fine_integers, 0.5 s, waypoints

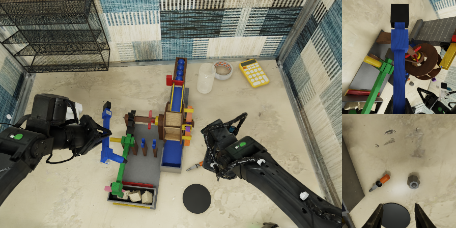R 238 -194 89, 21 3 -98, -37 -92 -11, 44. L 307 134 211, 36 -56 -75, 33 -68 66, 14. Camera 19 -46 827, 49 -2 -87, -5 -100 -1
23846,-19402,8904,-29922,5986,-3113,4396,30685,13378,21129,23705,5837,2973,1403

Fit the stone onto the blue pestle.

23753,-21163,6717,-30179,8316,-821,4474,30684,13377,21131,23707,5828,2976,0
